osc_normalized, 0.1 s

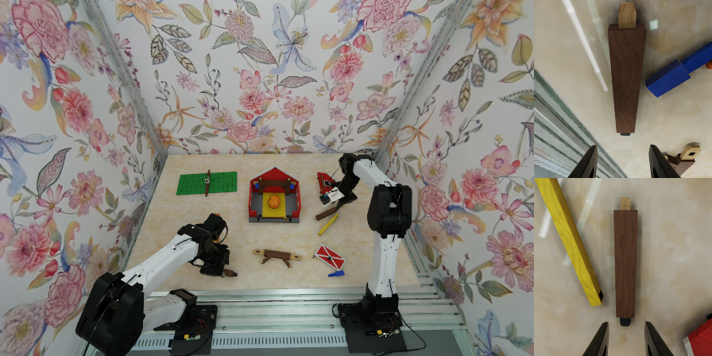R 413 -270 56, -9 16 -98, 90 44 -1, 28. L 143 190 53, -7 -27 -96, 98 -22 -1, 40. Camera -130 47 872, 65 -2 -76, -1 -100 1

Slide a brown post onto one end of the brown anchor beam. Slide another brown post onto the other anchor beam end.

[-0.004, -0.002, -0.027, 0.004, -0.001, -0.003, 0.39, -0.005, -0.003, -0.027, 0.000, 0.000, 0.000, 0.11]
